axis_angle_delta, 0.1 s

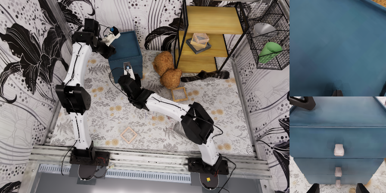R 412 134 193, 90 26 -35, 28 -96 0, 41. L 521 223 238, 45 -42 -79, -66 -75 1, 0. Camera -87 18 922, 45 3 -89, 6 -100 0

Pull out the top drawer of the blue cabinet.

right position: 1.1 0.2 0.3; rotation: 0.28 -0.96 0.08 5.5; gripper: 4.7
left position: -1.5 0.5 -2.6; rotation: 0.22 0.97 0.09 2.8
